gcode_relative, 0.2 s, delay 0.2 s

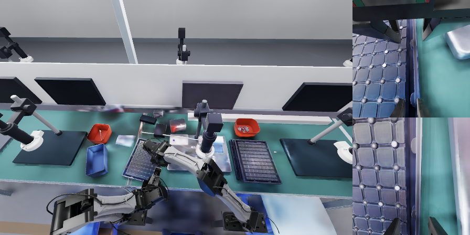R 281 153 34, 19 14 -97, -19 -97 -17, 33. L 191 174 23, 80 -2 -59, -20 -95 -23, 15. Camera -44 27 890, 62 4 -78, 5 -100 -1

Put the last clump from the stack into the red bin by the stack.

T1 G91 G1 X-0.1 Y0.4 Z0.3 A0.0 B0.0 C0.0 S33.6
T2 G91 G1 X-0.1 Y-0.3 Z0.0 A0.0 B0.0 C0.0 S0.0
